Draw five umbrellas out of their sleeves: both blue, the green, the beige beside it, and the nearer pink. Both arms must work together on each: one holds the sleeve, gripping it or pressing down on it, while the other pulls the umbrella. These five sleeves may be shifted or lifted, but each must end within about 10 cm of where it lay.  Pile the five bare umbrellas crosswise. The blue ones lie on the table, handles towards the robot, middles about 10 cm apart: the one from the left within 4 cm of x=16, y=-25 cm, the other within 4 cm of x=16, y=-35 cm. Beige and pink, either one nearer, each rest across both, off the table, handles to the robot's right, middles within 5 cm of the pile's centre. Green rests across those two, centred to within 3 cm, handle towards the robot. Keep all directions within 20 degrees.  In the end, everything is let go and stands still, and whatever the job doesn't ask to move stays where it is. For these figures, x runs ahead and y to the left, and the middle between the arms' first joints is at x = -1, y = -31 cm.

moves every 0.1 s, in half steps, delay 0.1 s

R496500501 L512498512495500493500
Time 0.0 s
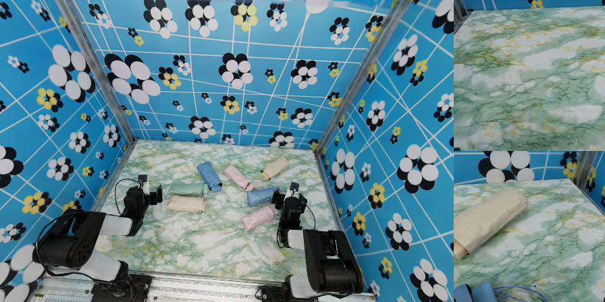C549 R577697358530530591595498469092 L414703370493540591600507505092

R492500501498498500500 L527498523490502488500
R468502502490490500474 L549492546483504477460
R440504505482482499474 L562486560480504469460
R436500508484482499487 L554496549478502472460
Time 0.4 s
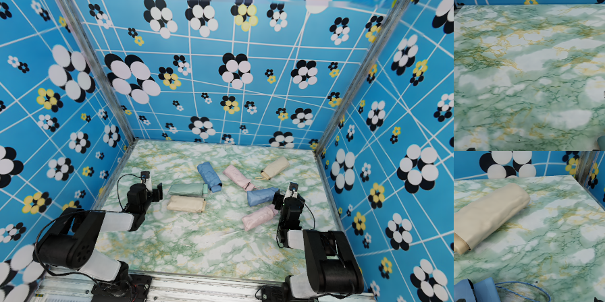C549 R574699358527535590596497473067 L419701376497544590600500503053

R429496513481480497500 L554512541472502471460
R425502510477478498500 L556520536466502470460
R424504508475478497500 L556514538468502471477
R422502507473478497500 L561506541470502469500
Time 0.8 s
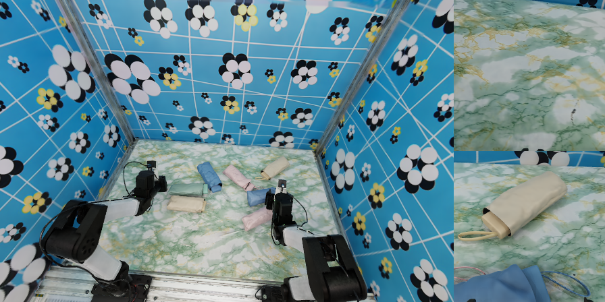C549 R563698360517542589599495484067 L426701383504553584599489502002

R418506505471476497500 L563508541469502467500
R423506504473478497500 L558510538470502469500
R419508503471476497500 L560510538470502469500
R417512501469476498500 L562506537469502467500
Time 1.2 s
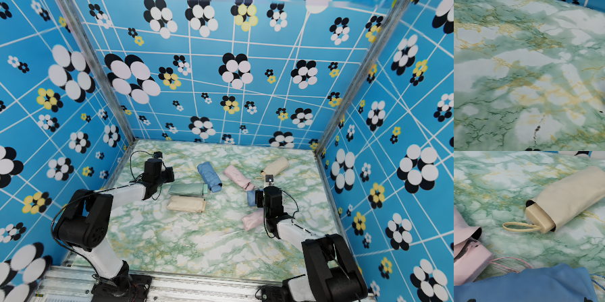C549 R550698361506551585600492497067 L435701391514562577597475503000

R421516501469476498500 L560506538472502469500
R418520499467476498500 L564504539472504469500
R418522497467476498500 L566504538469504467500
R420520497469476498500 L562502535470504469500
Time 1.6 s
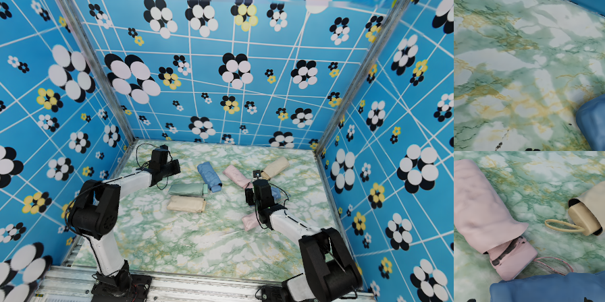C549 R537699363496562578599492511067 L444701399524568569592462506000

R418518495469476498500 L564502535470504469500
R416518496467476498500 L566502534467504467500
R420516497469476498500 L563504533470504469500
R418516495467474498500 L565506532468504469500
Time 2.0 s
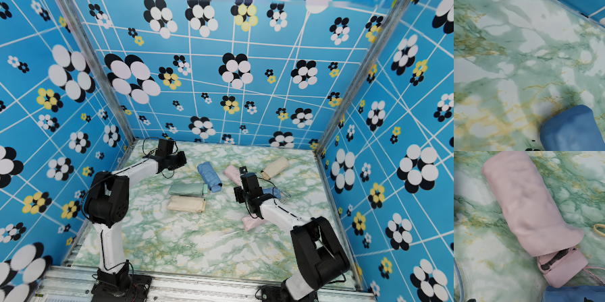C549 R524700364487572569597493525067 L453701408536571561586449510000

R417518491467474496500 L567506530466504470500
R421518491469474496500 L564504529468504471500
R427522489471476495500 L559510523470504473500
R437526490473480495500 L554516514473504477500
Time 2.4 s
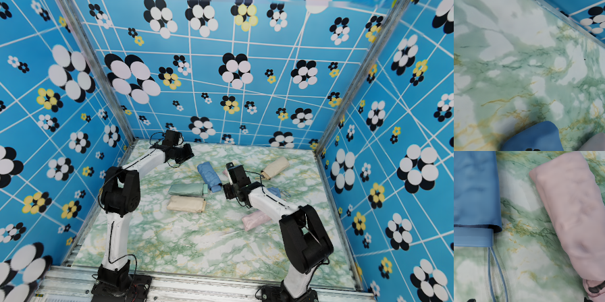C549 R511701366480579557593497537067 L462700416546572552578439515000

R448526492477482494500 L547518513476504480500
R453522490481484495500 L541518511479502484500
R464518491483488497500 L536514507483502487500
R470516493487490496500 L529514503486502490500
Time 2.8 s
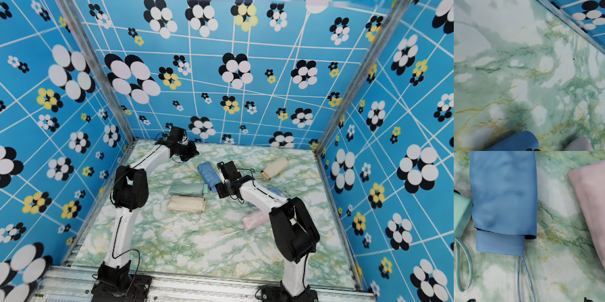C549 R503704366477585548590500544067 L468703420553571545572434519000

R475516497491494498500 L525514501491502494500
R479518496493494497500 L521516502493502495500
R479518498493496497500 L519516503493502497500
R480516502496496499500 L519514505
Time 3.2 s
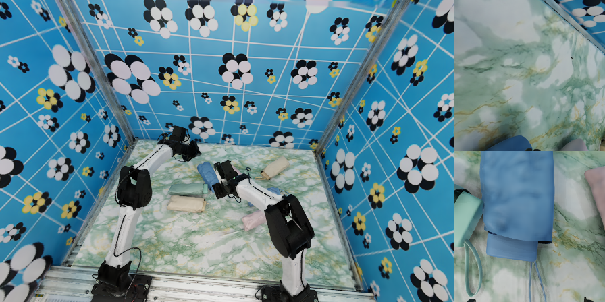C549 R500706366476586545589500546067 L470704421555572543571433521000

R478512504 L520514506
R482508501 L517510503
R484504503 L512508500
R486500503 L510506498
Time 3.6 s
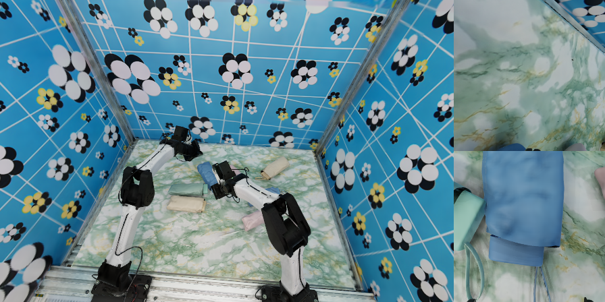C549 R499708367477587544588500547067 L472706422556572542571433522000

R488500502 L508504499
R488500502 L508504499
R488500502 L508504499
R488502502 L508504499
R488502502 L508504499
R488502502 L508504499
R488500502 L508504499
R488500502 L508504499
R488500502 L506504499
R488500500 L504502501
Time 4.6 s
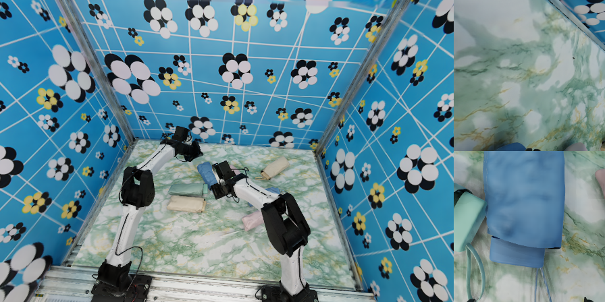C549 R498708367477587544588500547067 L473706422556572541571433522000

R490502500 L504502501
R492502500
R494502499
R494502499
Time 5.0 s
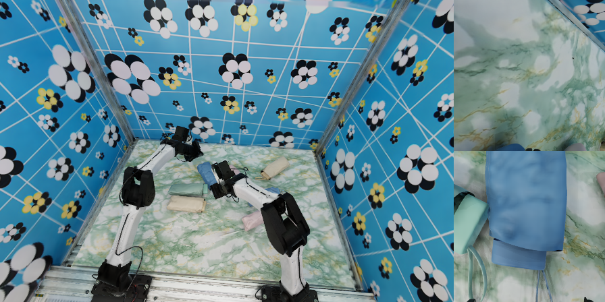C549 R498708367476587544588500547067 L473706422556572541570432522000

R494502499
R494502499
R495502497
R497504496
R499502496
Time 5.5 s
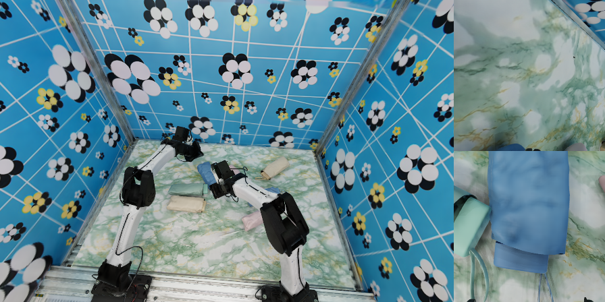C549 R497708367476587544588501548067 L473707422556572541570432522000

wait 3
R498510502
R495518507
R489532516
R484542525
R480542532
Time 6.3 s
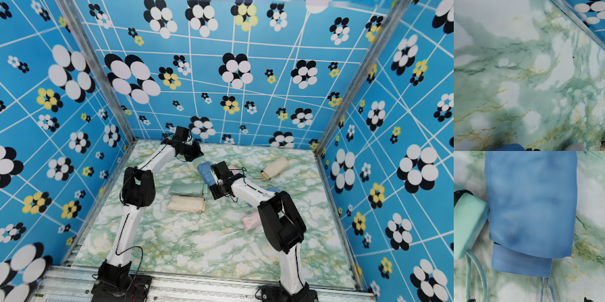C549 R497712368477588542588501548067 L473707422556572541570432522000

R480540534
R483524530505500503500
R486512523505500505500
R489498518507500505500
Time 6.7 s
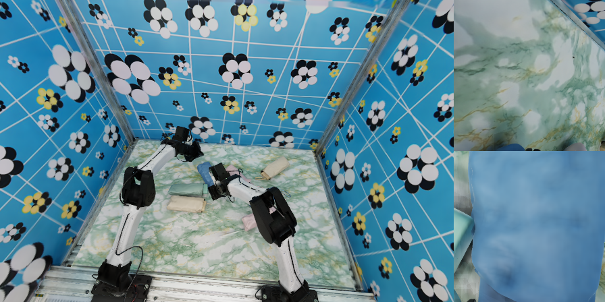C549 R494719371478589540588501548067 L473707422556572541570432522000

R492494514507500503500
R494494511505500503460
R496496509504500501460
R498498509504500501460
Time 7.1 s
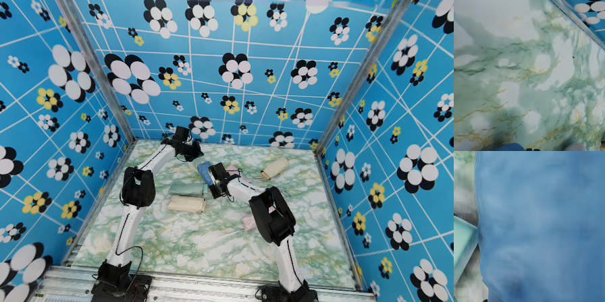C549 R494719372476588541588501548047 L473707422556572541570432522000

R498496509504502501460
R498496509504502501460
R498496509504500501460
R498496511
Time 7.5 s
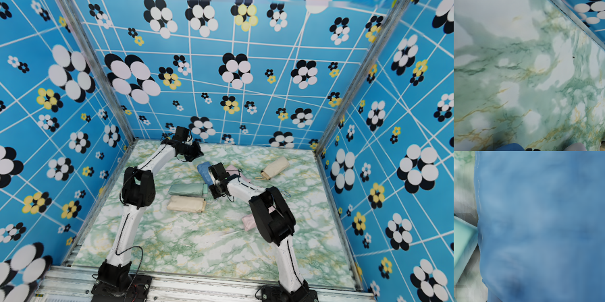C549 R493719372476588541588501548045 L473707422556572541570432522000

R498494511
R500486531504506501490
R499480549504512501490
R491478573504518501490
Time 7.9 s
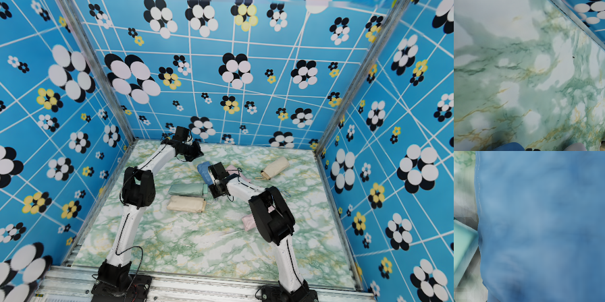C549 R493719373476588541588501548045 L473707422556572541570432522000

R485478582504522501490 L502500502
R481482583504524501490 L510510508
R483482581504526499490 L517520515
R493484558504522499490 L518542509496498501500
